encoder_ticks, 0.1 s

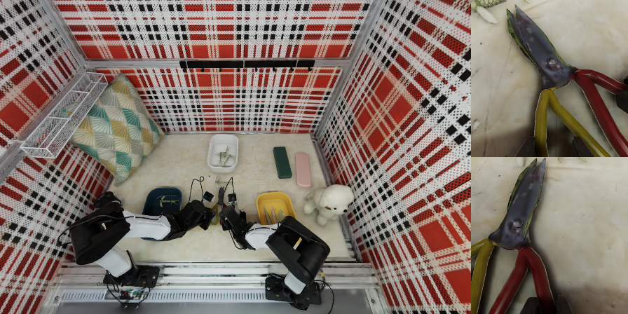R joints 52 97 33 17 21 29, 274 -46 15, 66 28 -69, 29 -95 -11, 13. L joints -49 96 31 20 -10 -16, 270 38 18, 58 -42 -70, -50 -86 10, 25. Camera -72 -103 892, 61 5 -79, 8 -100 0
2644,3156,2419,2246,2285,2374,13,1496,3136,2400,2277,1938,1863,25

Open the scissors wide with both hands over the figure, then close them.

2645,3156,2418,2245,2286,2374,0,1490,3137,2395,2283,1956,1856,24
